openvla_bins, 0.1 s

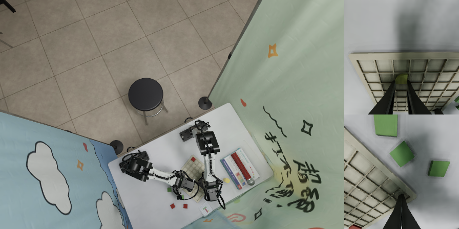R 32 431 1274, 1 32 95, -99 14 -3, 0. L 209 430 1272, 0 25 97, -66 73 -19, 23. Camera 1358, 0 -25 -97

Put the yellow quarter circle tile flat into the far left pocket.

128 128 128 128 128 128 0 128 128 122 124 129 128 43
